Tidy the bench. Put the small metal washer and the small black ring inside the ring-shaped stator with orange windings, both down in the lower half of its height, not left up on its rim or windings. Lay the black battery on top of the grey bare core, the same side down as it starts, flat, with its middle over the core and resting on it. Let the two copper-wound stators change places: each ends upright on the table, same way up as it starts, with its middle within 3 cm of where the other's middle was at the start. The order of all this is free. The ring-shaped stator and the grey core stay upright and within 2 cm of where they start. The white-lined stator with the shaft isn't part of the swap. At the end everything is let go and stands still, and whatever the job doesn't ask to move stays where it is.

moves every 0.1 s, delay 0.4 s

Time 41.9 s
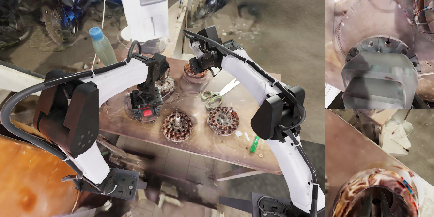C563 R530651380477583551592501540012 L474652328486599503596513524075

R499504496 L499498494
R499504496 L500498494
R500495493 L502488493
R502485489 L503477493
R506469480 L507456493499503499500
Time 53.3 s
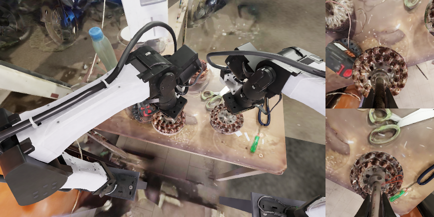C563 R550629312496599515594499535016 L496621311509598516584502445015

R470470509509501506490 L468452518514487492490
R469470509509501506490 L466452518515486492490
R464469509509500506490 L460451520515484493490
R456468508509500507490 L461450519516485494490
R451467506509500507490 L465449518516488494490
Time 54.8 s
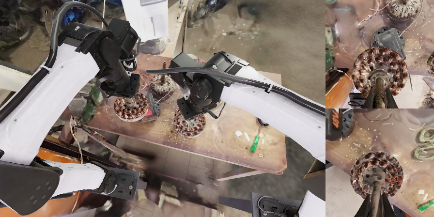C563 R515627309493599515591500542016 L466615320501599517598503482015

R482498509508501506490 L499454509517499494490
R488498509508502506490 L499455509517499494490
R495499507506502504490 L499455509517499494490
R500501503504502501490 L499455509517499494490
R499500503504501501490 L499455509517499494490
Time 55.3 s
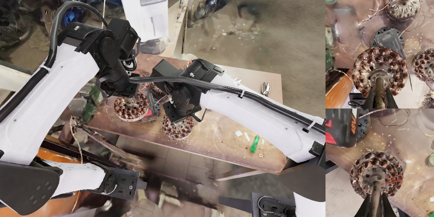C563 R505633309489598517590502543016 L466614320501599517598502482015

R498500504504501501490 L499455509517499494490
R500506504502501500490 L499457509516499495490
R500506504502501500535 L499466508513500496490
R500505504502501500535 L499478506509500498490
R502504503501501499524 L499488505505500499490
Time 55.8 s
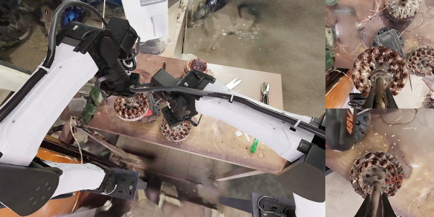C563 R505639309491598517590501543016 L466612321502598520598501482015

R506505500 L500490506505500499490
R506505500 L500489506505500499490
R506505501 L500489506505500499490
R509497496499501497500 L500490506505499499490
R511488492499501497500 L500490506505499499490
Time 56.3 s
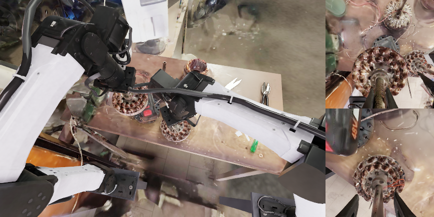C563 R503639310489597519590502543049 L466606321505596527598500482015

R516476487500502497500 L500490506505499499490
R517463485 L500490506505499499490
R517458484502503500500 L500490506505499499490
R525467486503505500500 L506490508505500499490
R532478489503506500500 L513490510504501499490
R541487489503508499500 L518491511504502499490
R532495494502507498500 L516496510502502500490
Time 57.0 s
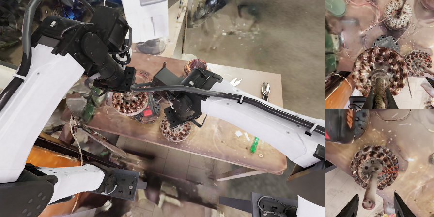C563 R509630305492598517591501542049 L466606321505596527598500482015

R535497497502508497500 L526502512500504500490
R540499497503509497500 L535505516499505501490
R548498495503510497500 L544505518499506500490
R536496498503508498500 L535504515499504499490
R536495498503508498500 L535503515500503499490
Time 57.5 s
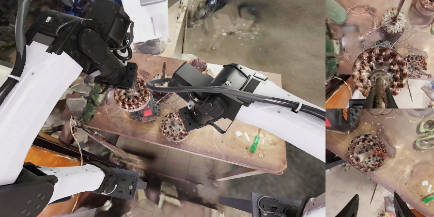C563 R520622300490597521593501537049 L469602323507594532598500480015

R539499496502508498500 L537502515500504500490
R547499494502510497500 L544502517500505501490
R536498497502508498500 L535503512499504501490
R535498497502508498500 L535505511499504501490
R540501495502508497500 L537505511499505501490
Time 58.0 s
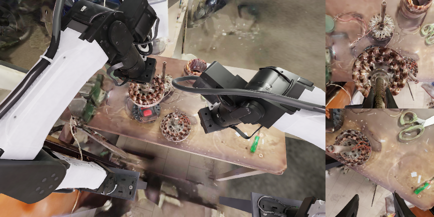C563 R534619297492597525596500528049 L483602328509595531596500472015

R547500493502509497500 L544504513500506501490
R535499496502507497500 L536504510500505500490
R535499495501506497500 L536506503500505501490
R540503493500506496500 L538507498500506501490
R548502491500508496500 L545507498501507501490
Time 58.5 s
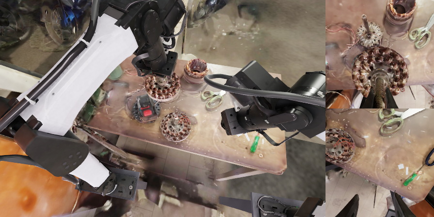C563 R549616295493595530598501518049 L498603334512595530594500465015

R536501492500505496500 L536507498500505500490
R535502492500505496500 L535509492500505500490
R539504491499505495500 L535510487500505501490
R546503489499507496500 L539511485501505501490
R534502491499504496500 L532509488501504500490
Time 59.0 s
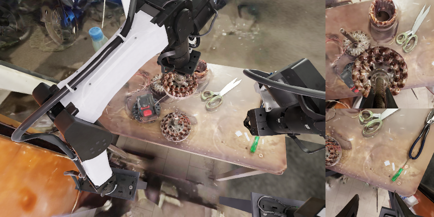C563 R563611293495593536600503508049 L513604333515595529590500456015

R533503491498503497500 L533510485500505500490
R536504490497504497500 L536510485501505499490
R542503488497505498500 L541511485502505500490
R529504490497502498500 L532509488502504500490
R526505490497501499500 L534511486501504500490
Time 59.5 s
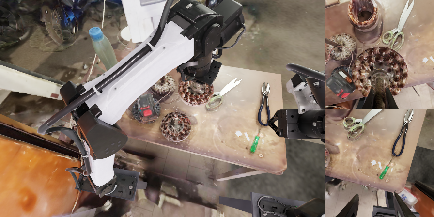C563 R577608291499591540600501498049 L525608327516595527586500449015

R529506490496502499500 L534512485501504500490
R536504488497503499500 L538514484502504500490
R524505490497500500500 L529512486502503500490
R515506492496498500500 L527516487501502500490
R509508493495498501500 L525516489
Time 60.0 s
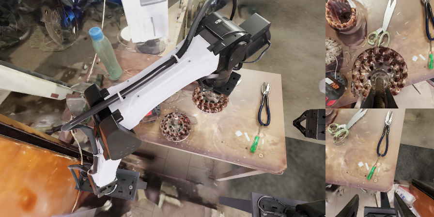C563 R592605289505590543599500488049 L537612322519595526582499443015

R510508494496499501500 L524517491501500500490
R509507495496499501500 L522516493
R507507495496499501500 L519513493
R503507496496499501500 L514506495
R500507496496499502500 L512504497503500499490
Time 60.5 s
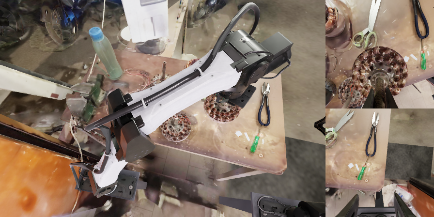C563 R601604287508590544599499483049 L547618316519595524579499439015

R499507497496499502500 L511503498503500499490
R499507497497499501500 L511505498503500499490
R499507497497499501500 L510508496
R499507497496499501500 L510510495
R499508497496499501500 L509512495
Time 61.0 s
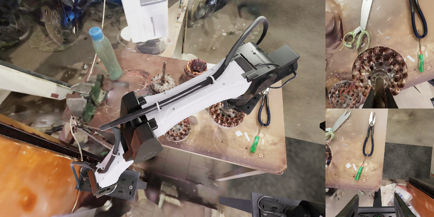C563 R603604286508590544599499483049 L551622314519595523579499439015

R499508498496499501500 L506512495501500503490
R499508498496499501500 L504512496501499503490
R499508498496500502500 L503509498
R499508498496500502500 L502505498
R499508498496500502500 L502502498
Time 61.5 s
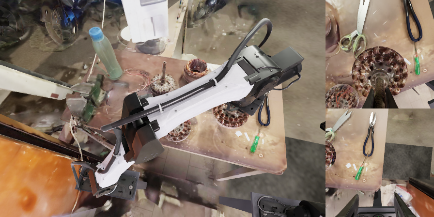C563 R603604286508589544599499484049 L554623313521595524579498438015

R500508498496500501500 L502502498
R500508498496500501500 L502502498
R500508498496500501500 L502502498
R500508498496500501500 L502502498
R500508498496500501500 L502502498
R500508498496500501500 L502502498
R499508498496500501500 L502502499
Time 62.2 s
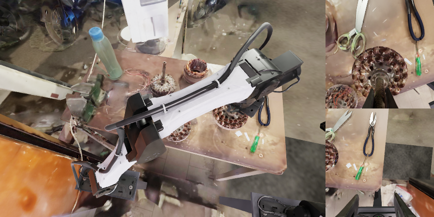C563 R603604286508589544599500484049 L554625313520595524579499439015

R499507498497499501500 L502502499
R499506499 L502502499
R500504499 L502502499
R500504499 L502502499
R500504499 L502502499
R499504499 L502501499
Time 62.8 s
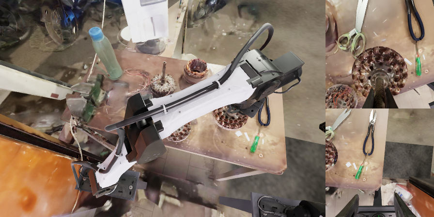C563 R603605286507590543599500484049 L554625313520595524579499439015

R499504499
R499503499
R500503499
R499503499
R499503499
R499503499
R500503499 L500498501
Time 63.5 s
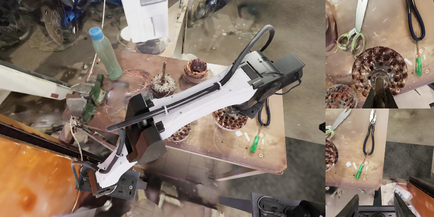C563 R603605285507590543599500484049 L555626312519595525579500439015

R499503499 L500498501
R499503499
R500503499
R500503499 L498509499
R499503499 L496519498500500501490
R500503499 L491532495
R500503499 L481536490497500505490
R499503499 L481529489498501504490
R499503499 L484514491
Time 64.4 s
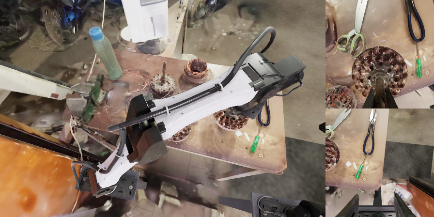C563 R603605285507590543599500484049 L558629314522594527579499439015

R500503499 L488510492499501500490
R500503499 L485518492498501503490
R500503499 L483526491497501506490
R500503499 L481533490496501508490
R500503499 L481533490495501509535
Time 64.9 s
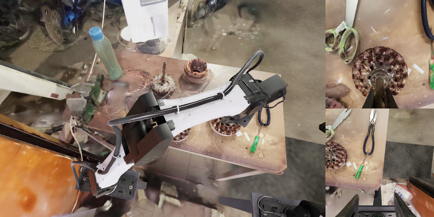C563 R603605285507590543599500484049 L555642312518595526580501440015

R500503499 L481532490495501509535
R500503499 L480533488494501510525
R500503500 L478538485492502511500
R500502500 L478542484491502512500
L478543483490502513500
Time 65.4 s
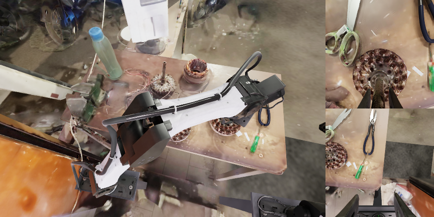C563 R603605285507590543599500484049 L556640314522593530580500440048

L477533480491502512500
L476523479491502511500
L476502475492502509500
L477484474493502506500
L474476489494501504500
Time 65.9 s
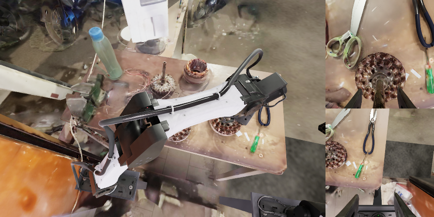C563 R603605285507591542599500484049 L556639315523592532580501440049

L469478504495500503500
L466498516495500505500
L463516526494500508500
L463529528493501511500
L472536516492503512500
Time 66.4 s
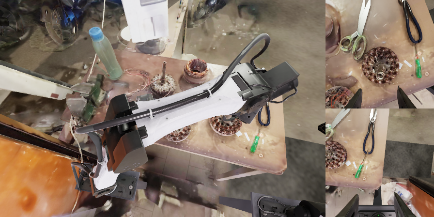C563 R603606285506591542599500484049 L552619311528590534580498440049

L473534514491503510500
L473530517492503509500
L470526523492502507500
L476528516491503507500
L479529513491504506500
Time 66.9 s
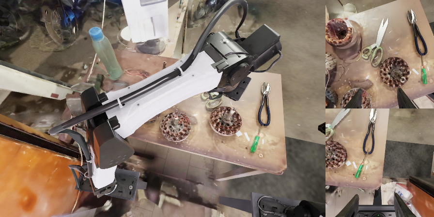C563 R603606285506591542599500484049 L543611325528587540582499443049

L482530511490505506500
L481530512490504506500
L482531510490504506500
L485536505489504507500
L490539498488505507500
